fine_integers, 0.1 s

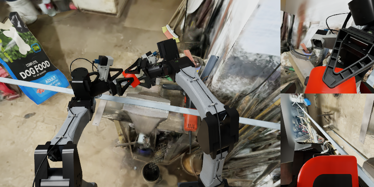R 425 40 264, 11 89 -44, -19 -41 -89, 66. L 425 63 277, 47 -88 -10, -80 -47 38, 88. Camera -24 28 906, 50 -2 -87, -7 -100 -1
42544,4035,26351,-20043,2671,112,6623,42462,6312,27671,17286,-6242,12262,8818

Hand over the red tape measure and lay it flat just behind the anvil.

42407,4070,26407,-19995,2637,136,5989,40372,9790,28240,17162,-6369,12229,9212
